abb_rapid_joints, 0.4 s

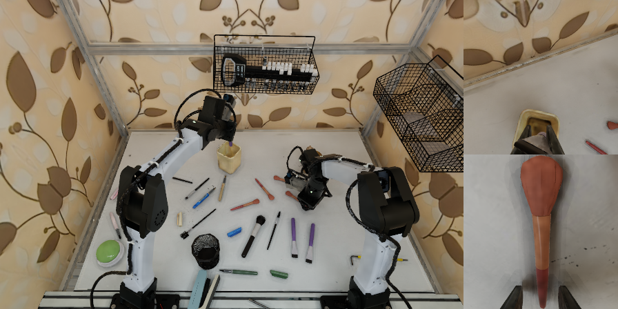R joints 13 112 73 -51 0 -34, 338 -229 16, 0 0 -100, 73 -68 0, 33. L joints -24 116 108 -28 0 -1, 534 67 232, 73 -33 -61, -41 -91 1, 15. Camera -141 44 857, 66 1 -75, 1 -100 -1
T_ROB_R: MoveAbsJ [12.7,111.9,72.8,-50.7,0.4,-34.1], vmax, fine, tool0;
T_ROB_R: g_MoveTo 32.5;
T_ROB_L: MoveAbsJ [-23.8,116.5,107.8,-27.9,0.4,-0.6], vmax, fine, tool0;
T_ROB_L: g_MoveTo 15.1;

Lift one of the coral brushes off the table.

T_ROB_R: MoveAbsJ [12.6,113.1,72.2,-48.2,0.2,-35.2], vmax, fine, tool0;
T_ROB_L: MoveAbsJ [-23.6,121.2,103.9,-21.6,1.1,-1.2], vmax, fine, tool0;
T_ROB_L: g_MoveTo 0.0;
